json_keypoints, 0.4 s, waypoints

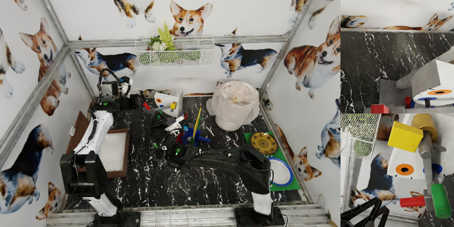R 356 107 279, 100 7 -7, -5 -30 -95, 35. L 463 201 282, 66 -57 -50, -33 -81 49, 39. Camera -128 69 894, 63 -1 -77, -3 -100 -1
{"right": {"points": [236.4, 99.1, 287.8, 357.1, 115.4, 305.3, 354.5, 98.9, 253.2]}, "left": {"points": [384.4, 268.6, 342.6, 453.4, 176.9, 296.9, 472.7, 224.6, 268.1]}}

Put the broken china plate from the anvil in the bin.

{"right": {"points": [220.9, 45.0, 330.1, 335.9, 88.1, 338.3, 336.3, 60.7, 290.3]}, "left": {"points": [376.7, 271.3, 316.1, 442.1, 180.4, 263.5, 460.1, 230.0, 234.6]}}
